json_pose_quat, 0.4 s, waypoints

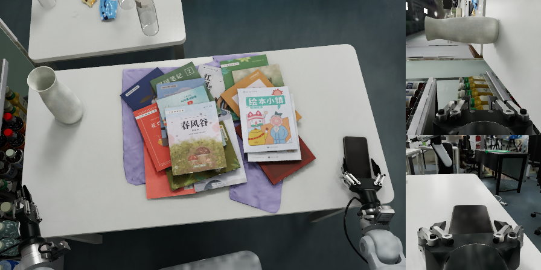R 400 -560 13, 92 -23 -31, -24 -97 1, 89. L 500 464 108, 96 20 -18, -17 -4 -98, 30. Camera 185 -4 1133, 33 -7 -94, -20 -98 0
{"right": {"position": [0.400, -0.560, 0.013], "rotation": [0.075, 0.805, -0.097, 0.581], "gripper": 0.089}, "left": {"position": [0.500, 0.464, 0.108], "rotation": [0.497, -0.597, 0.481, -0.406], "gripper": 0.030}}

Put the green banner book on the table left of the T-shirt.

{"right": {"position": [0.392, -0.559, 0.050], "gripper": 0.090}, "left": {"rotation": [0.497, -0.597, 0.481, -0.407]}}
